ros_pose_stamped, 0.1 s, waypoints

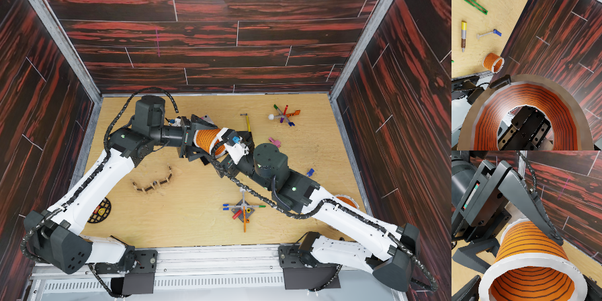R 258 -10 334, 68 70 -21, 73 -67 13, 92. L 280 14 332, 11 -94 -34, 51 -24 83, 77. Camera -108 -8 936, 50 -3 -86, -3 -100 1
right_pose: {position: {x: 0.2580, y: -0.0102, z: 0.3341}, orientation: {x: -0.695, y: -0.351, z: -0.593, w: 0.204}}
right_gripper: {position: 0.0924}
left_pose: {position: {x: 0.2802, y: 0.0138, z: 0.3318}, orientation: {x: 0.778, y: 0.249, z: -0.110, w: 0.566}}
left_gripper: {position: 0.0771}

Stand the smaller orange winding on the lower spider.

right_pose: {position: {x: 0.2595, y: -0.0106, z: 0.3376}, orientation: {x: -0.697, y: -0.347, z: -0.594, w: 0.200}}
right_gripper: {position: 0.0931}
left_pose: {position: {x: 0.2805, y: 0.0141, z: 0.3316}, orientation: {x: 0.778, y: 0.252, z: -0.106, w: 0.565}}
left_gripper: {position: 0.0369}
